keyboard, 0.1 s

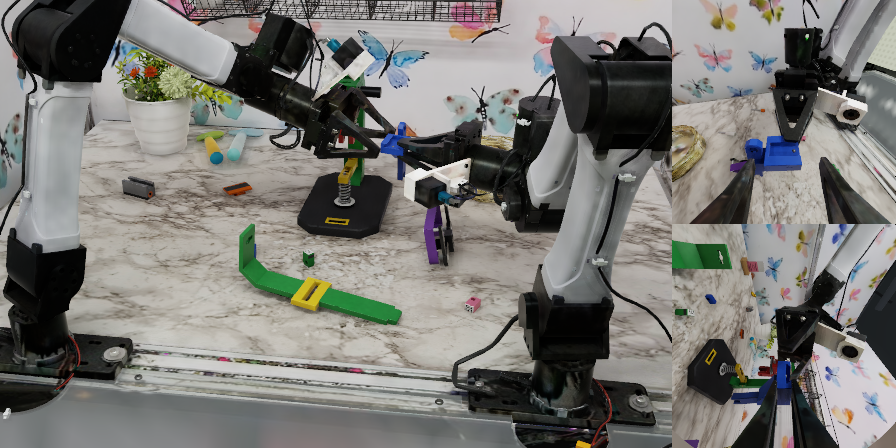R 95 424 975, -88 -2 48, 2 -100 0, 14. L 58 417 1000, 90 27 -35, -37 2 -93, 61. Camera 617, 0 48 88, 100 0 0

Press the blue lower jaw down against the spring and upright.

R> x14
